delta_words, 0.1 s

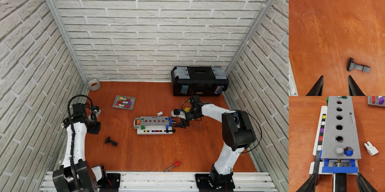R 199 827 446, -77 64 -1, -4 -3 100, 64. L -277 761 368, 6 93 36, 98 1 -18, 39. Camera 895, 1 78 62, 100 -1 0

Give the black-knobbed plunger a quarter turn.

R right 6 down 7 away 3 tipnear 2 cw 1 tipright 2 open 1 L right 0 open 1
